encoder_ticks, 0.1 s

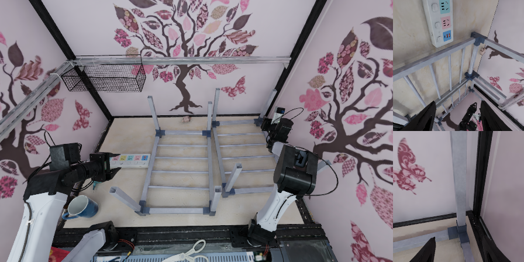R joints -23 114 68 36 -14 1, 545 -490 183, 98 -15 -17, -16 -99 -5, 58. L joints 12 54 59 -57 29 -82, 251 269 238, 63 -36 -68, 74 2 67, 57. Camera -57 -61 798, 64 -1 -77, -2 -100 -1
1786,3342,2824,2454,1886,2054,58,2181,2657,2721,1404,2380,1111,57

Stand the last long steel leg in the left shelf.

1786,3342,2824,2454,1886,2054,58,2180,2656,2720,1399,2389,1111,58
